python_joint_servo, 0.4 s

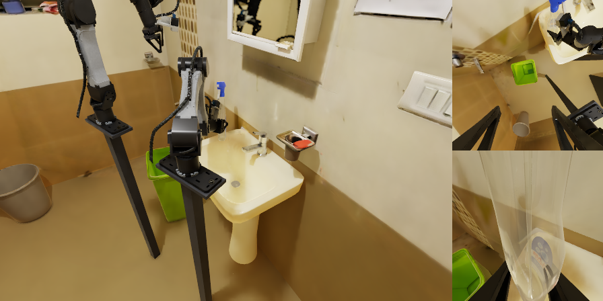R joints 38 155 57 75 31 7, 433 0 74, 93 8 -35, 12 -99 10, 46. L joints 8 92 97 -81 7 53, 325 253 414, 25 -9 -96, -71 -70 -12, 77. Camera -319 -622 638, 63 50 -60, 62 -78 0
right.servo_j([0.661, 2.712, 0.993, 1.301, 0.540, 0.116])
right.gripper.move(0.046)
left.servo_j([0.131, 1.606, 1.691, -1.419, 0.119, 0.920])
left.gripper.move(0.077)

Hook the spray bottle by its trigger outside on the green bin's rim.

right.servo_j([0.671, 2.693, 0.995, 1.340, 0.390, 0.050])
right.gripper.move(0.002)
left.servo_j([0.096, 1.680, 1.722, -1.433, 0.113, 1.096])
left.gripper.move(0.076)
